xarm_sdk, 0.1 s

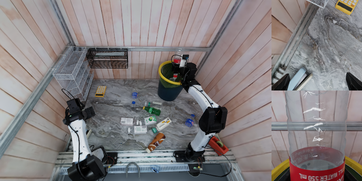R 576 -259 363, 100 6 -6, 5 -100 -2, 62. L 243 428 181, 48 23 -85, 45 -89 2, 90. Camera -110 87 895, 62 -2 -78, -3 -100 1
right.set_servo_cartesian([576.5, -258.7, 363.1, -160.7, -86.1, -16.1])
right.set_gripper_position(576)
left.set_servo_cartesian([243.2, 427.8, 180.6, 178.9, -32.3, 27.2])
left.set_gripper_position(841)

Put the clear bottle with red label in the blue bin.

right.set_servo_cartesian([577.9, -258.8, 359.0, -166.7, -85.5, -10.6])
right.set_gripper_position(200)
left.set_servo_cartesian([243.0, 427.6, 180.3, 178.9, -32.2, 27.1])
left.set_gripper_position(850)
